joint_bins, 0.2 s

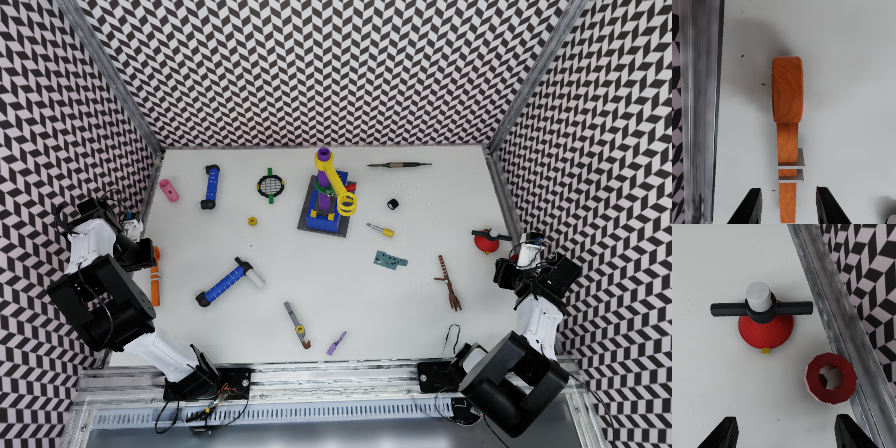R joints -45 64 30 -15 -23 -23, 253 -466 99, 69 -17 -70, -22 -97 1, 61. L joints 35 102 74 -57 2 22, 286 492 73, 9 2 -100, 21 -98 0, 35. Camera -92 19 943, 49 -3 -87, -3 -100 2

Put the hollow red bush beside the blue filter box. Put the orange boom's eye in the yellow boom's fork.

124 134 127 134 130 132 166 128 128 128 127 128 128 97
